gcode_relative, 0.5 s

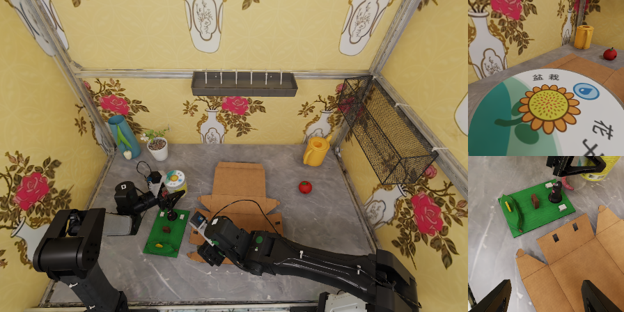R 195 51 163, 42 56 -71, 82 -57 5, 64. L 414 188 126, 63 -76 -15, -77 -64 0, 73. Camera -68 -16 845, 66 -2 -75, -2 -100 1

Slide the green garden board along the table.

T1 G91 G1 X20.3 Y31.2 Z-25.1 A-3.0 B1.3 C6.0 S51.2
T2 G91 G1 X22.6 Y54.2 Z-8.0 A0.0 B0.3 C7.7 S32.2
